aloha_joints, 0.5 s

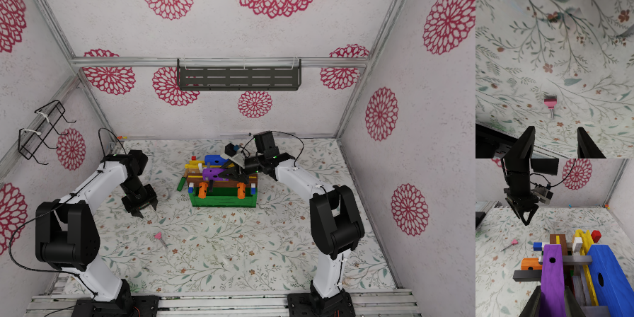R joints 22 108 82 -17 -58 -39, 378 2 215, 5 93 -36, 100 -4 3, 22. L joints -3 100 77 -73 5 -40, 287 273 107, -10 -6 -99, 59 -81 -1, 45. Camera -117 -51 881, 64 0 -77, -1 -100 -1
[-0.058, 1.748, 1.341, -1.273, 0.080, -0.695, 0.49, 0.380, 1.884, 1.431, -0.301, -1.004, -0.684, 0.24]

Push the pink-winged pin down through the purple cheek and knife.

[-0.035, 1.770, 1.253, -1.274, 0.171, -0.692, 0.50, 0.380, 1.884, 1.431, -0.302, -1.004, -0.684, 0.00]
